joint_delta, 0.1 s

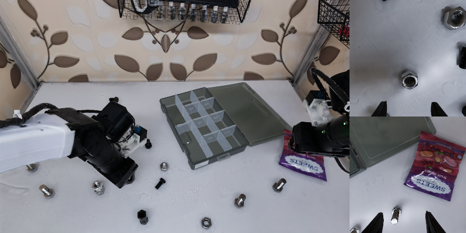R joints -8 74 58 -50 1 0, 296 -345 142, 40 -6 -91, -14 -99 0, 50. L joints -34 97 62 -45 1 4, 277 117 55, 14 -13 -98, -61 -79 2, 50. Camera 10 -13 571, 68 -2 -74, -3 -100 0

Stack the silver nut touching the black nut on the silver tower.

R500500500500500500499 L495512503524490484501
